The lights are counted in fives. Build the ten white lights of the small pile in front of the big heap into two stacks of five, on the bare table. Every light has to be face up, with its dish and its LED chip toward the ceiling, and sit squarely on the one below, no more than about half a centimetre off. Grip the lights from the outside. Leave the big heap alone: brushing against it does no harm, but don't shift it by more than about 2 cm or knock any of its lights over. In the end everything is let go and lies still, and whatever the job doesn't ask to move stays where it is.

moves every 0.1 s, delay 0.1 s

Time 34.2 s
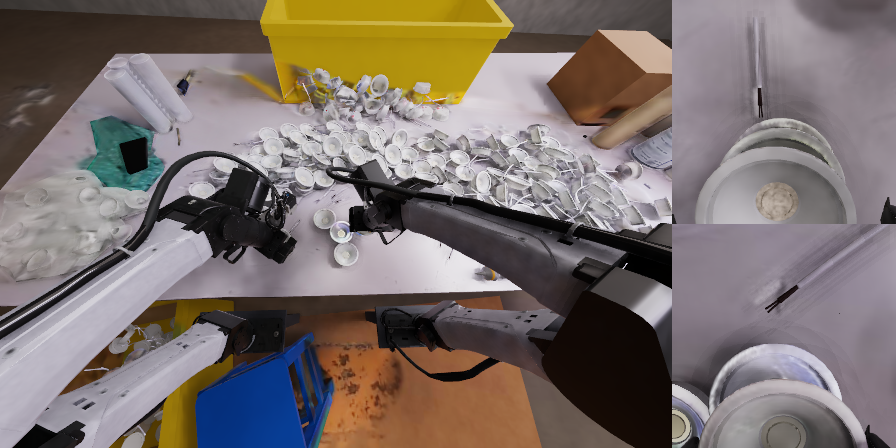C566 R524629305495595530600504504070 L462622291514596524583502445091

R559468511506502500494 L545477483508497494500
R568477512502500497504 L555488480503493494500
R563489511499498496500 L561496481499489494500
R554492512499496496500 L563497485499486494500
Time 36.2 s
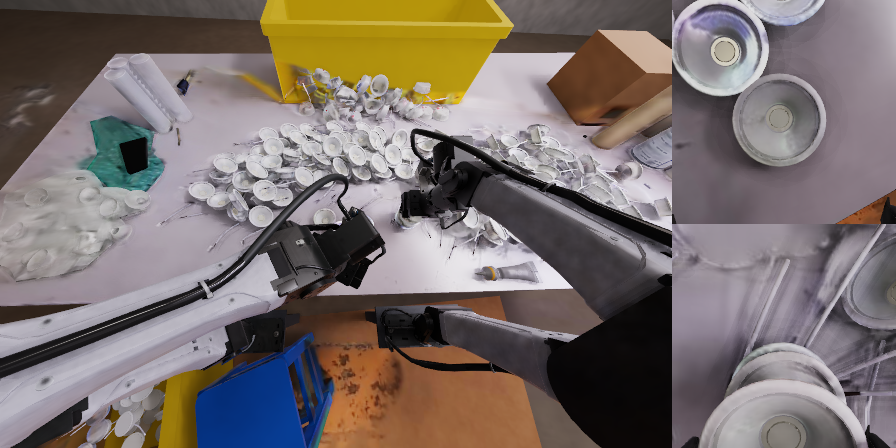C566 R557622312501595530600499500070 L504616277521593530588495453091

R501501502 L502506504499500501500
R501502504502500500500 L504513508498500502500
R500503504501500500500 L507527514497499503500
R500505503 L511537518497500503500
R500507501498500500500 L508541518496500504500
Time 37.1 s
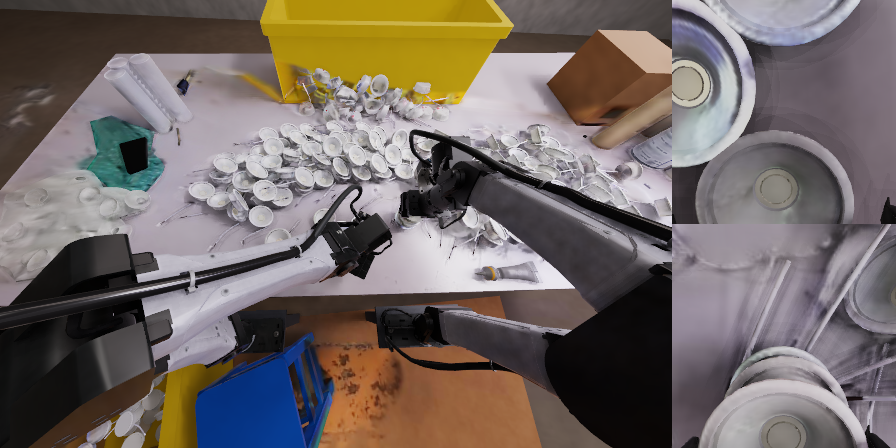C566 R557623312501596529600499500070 L509634284512596526589501454091

R500505500 L499506504
R500505500 L499502504499501499494
R500504500 L499502503499501498494
R500503500500500500523 L500502503499500498488
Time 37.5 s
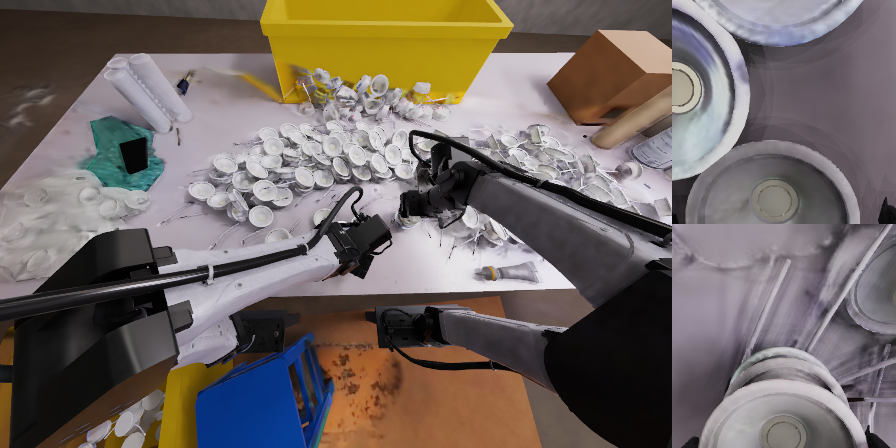C566 R557624312501596529600499500070 L509636284512596525589501454088

R500503500500500500523 L499502501499500499488
R500503499499500500514 L498503499499500500488
R500503498 L498503499499501500488
R500493497502500500500 L498494499500500499488
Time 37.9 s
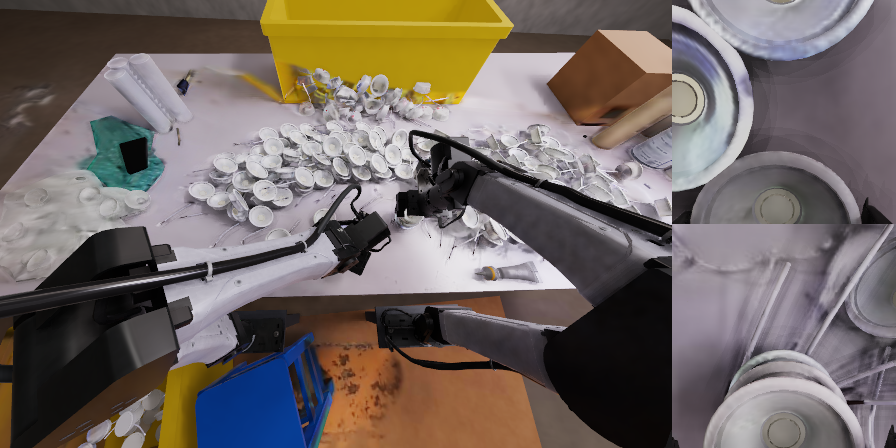C566 R557624313501596529600499500091 L509636285513596525589500454071

R500481496506500500500 L498485499501500497488
R480473489507509503500 L488468500502500496494
R461469481507518505500 L477452501504499495494
R443481476504532509500 L462445505505499495494
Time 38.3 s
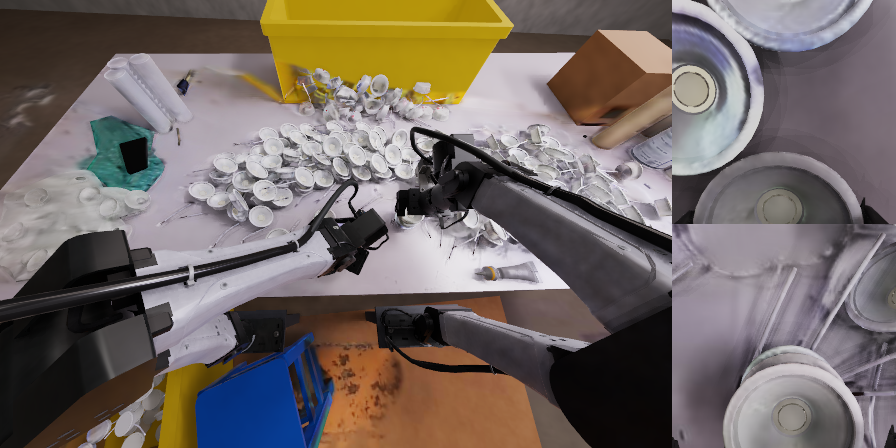C566 R553619311499594533600501499091 L507632285514596524589499454070

R439493475503544511500 L451448506504499497504
R442500476502552511500 L441457505503500500500
R448501478502556511500 L438463504
R463500486502548508500 L436475504502503501500
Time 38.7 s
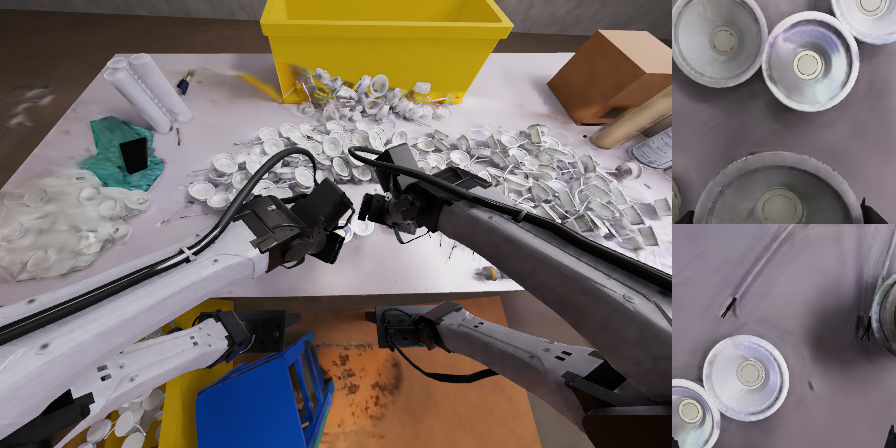C566 R529617302499594533595511472091 L490615288515595528591498459070

R473496495503538505500 L433485503502504502500
R489493501504526503500 L443502500500505503500
R498494504505517501500 L453515496499507503500
R504494504504511499500 L473521494498508503500
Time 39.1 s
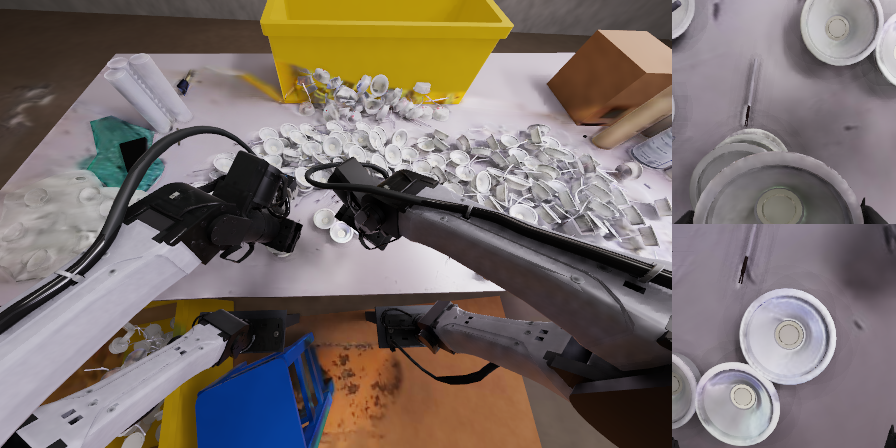C566 R518618298504595531581515443091 L467610291513594531593500463070

R504494504504506498500 L486519495498507502500
R503494503503504498500 L497511496499506501500
R503494503503503498500 L499507495499504500500
R503495503503502498500 L500506495
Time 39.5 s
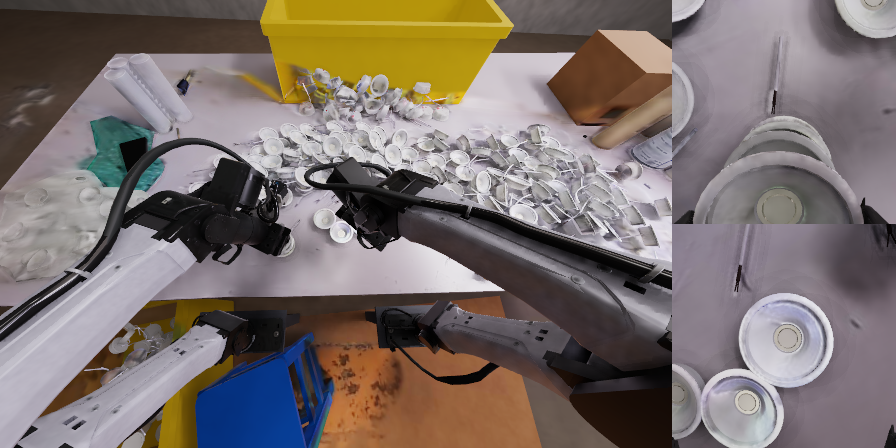C566 R519617299506595532577516439091 L462614291512595529591501458070

R502497502 L500505495
R501498501 L500504495
L500504495
L500503496
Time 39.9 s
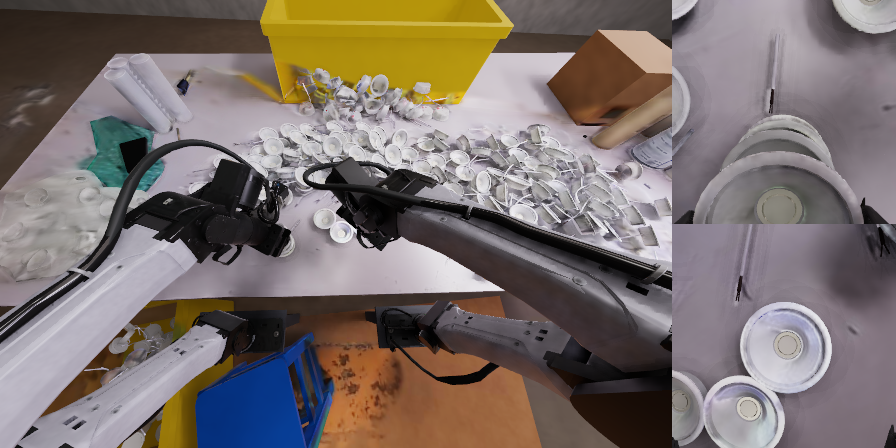C566 R519617299508594534577516438091 L462615291513595528590501456070

L500501498
hold
hold
hold
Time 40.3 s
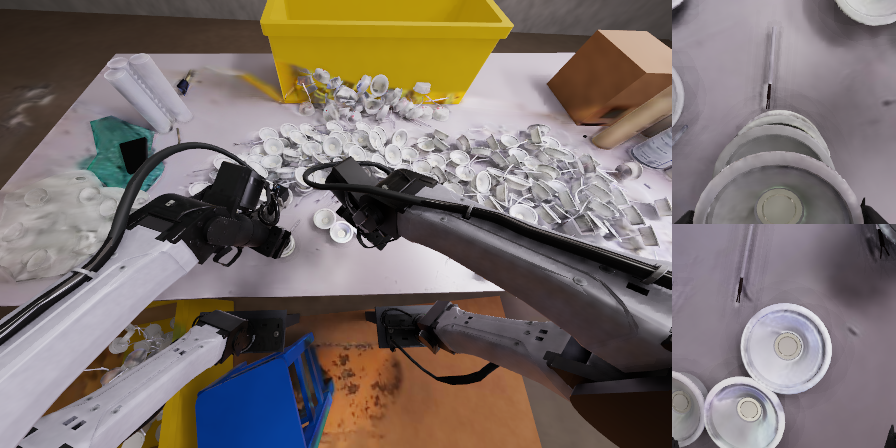C566 R519616299508594534576516438091 L462616290513595527590500456070

hold
hold
hold
R501507503498500499500 L499501503500499500500
R502514507496500499500 L499502505
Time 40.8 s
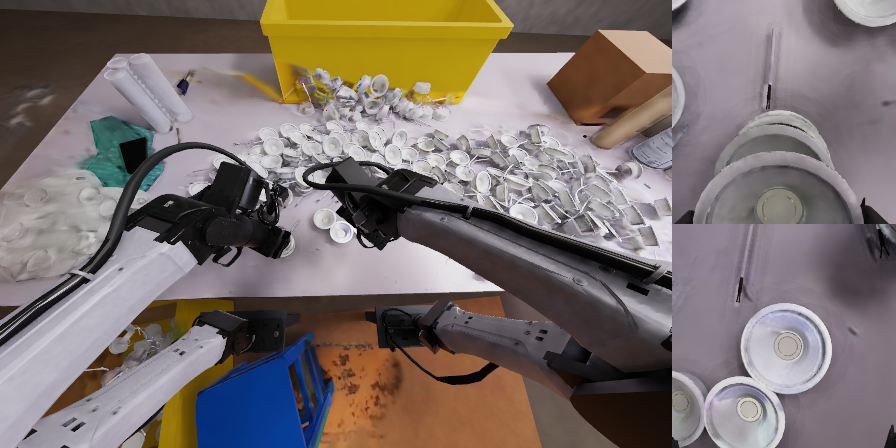C566 R519617299508594534577516438091 L462616290513595528590500456070

R503529514494500497500 L499504504
R504542520492500496500 L499506501498499501500
R506547518490499495500 L499508499497499501500
R507547513489499495500 L499508499496499502500
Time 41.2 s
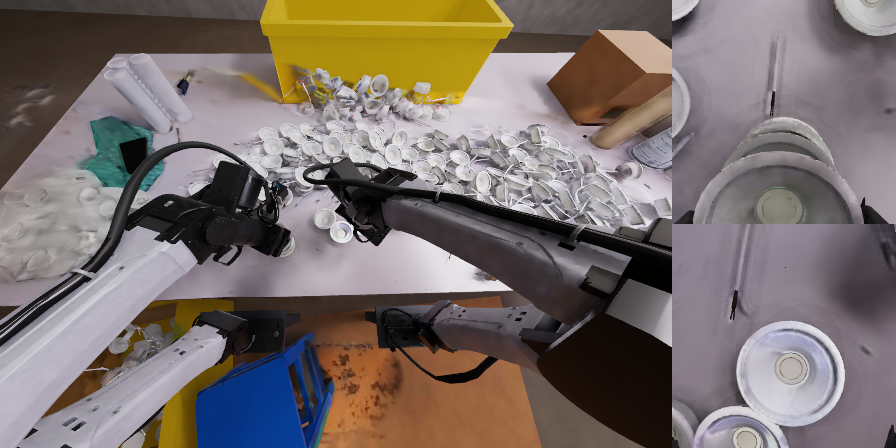C566 R519623303511594531576512436091 L462616291513595529590501457070

R505535508492498497500 L499507500496499502500
R504525506494498498500 L499506500497499501500
R502514504497498500500 L499504500
R501509503 L499503500
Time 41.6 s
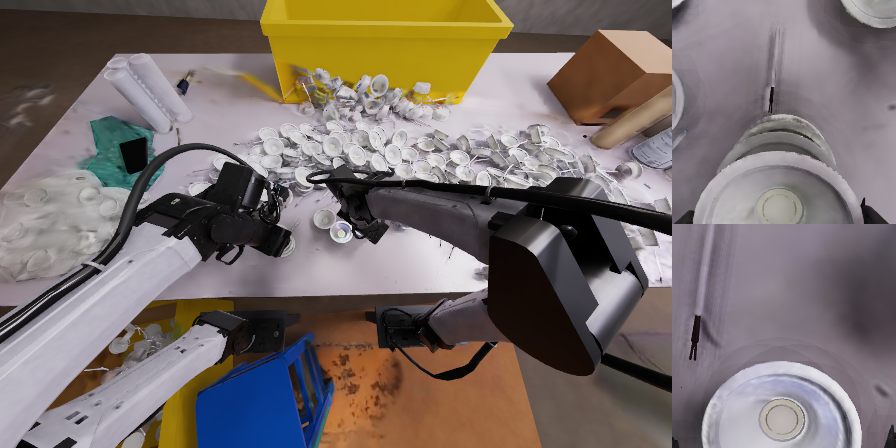C566 R521635306517596523577502436091 L462617291513596527590500457070

R501506502498499501494 L499503500
R501506501498500501494 L499503500
R501506501498500501488 L499503500498499501523
R501507501498500501488 L499503500498499501523
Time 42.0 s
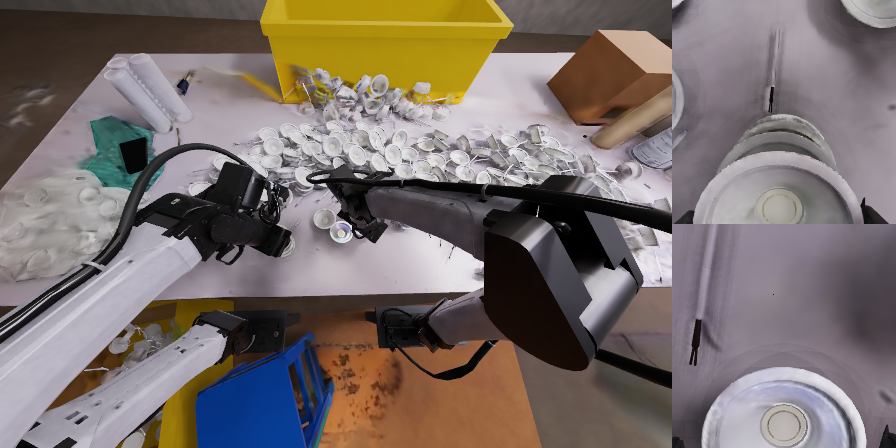C566 R521636307517596523577501437084 L462617291512596527590500457074

R501506501498500501488 L499502500499499501513
R501504500499500500488 L499501501
R500493499501500501488 L499492500503500499500
R500482500503500503488 L499483499507500498500
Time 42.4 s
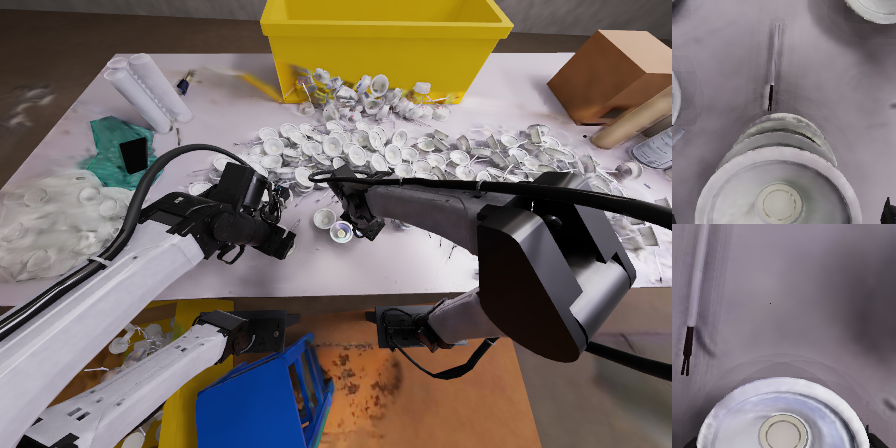C566 R522637307516596521577501436069 L462618291512596525590500457091

R509464501507499504494 L511473503513494495500
R519446504510499506494 L523467507517487492500
R536438506508499504494 L537476514510475491500
R547441506504497500504 L543486519502465491500
